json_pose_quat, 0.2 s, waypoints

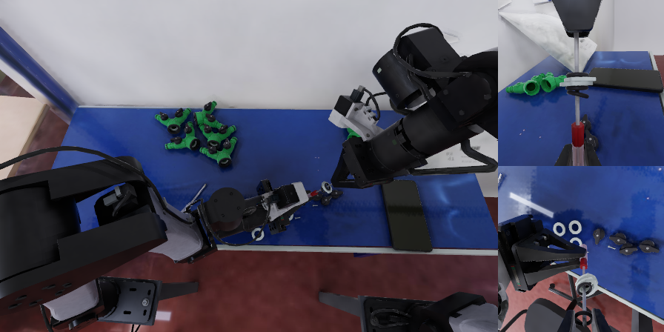R 222 -136 165, -5 38 -92, 33 -87 -37, 14. L 216 -91 79, 37 -92 -13, -92 -36 -13, 10. Camera 58 0 549, 43 6 -90, 7 -100 -4
{"right": {"position": [0.222, -0.136, 0.165], "rotation": [0.194, -0.966, -0.169, -0.009], "gripper": 0.014}, "left": {"position": [0.216, -0.091, 0.079], "rotation": [0.331, 0.593, -0.460, 0.572], "gripper": 0.010}}

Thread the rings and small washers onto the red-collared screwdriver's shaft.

{"right": {"position": [0.223, -0.132, 0.159], "rotation": [0.196, -0.965, -0.173, -0.016], "gripper": 0.008}, "left": {"position": [0.219, -0.089, 0.078], "rotation": [0.329, 0.596, -0.458, 0.572], "gripper": 0.000}}
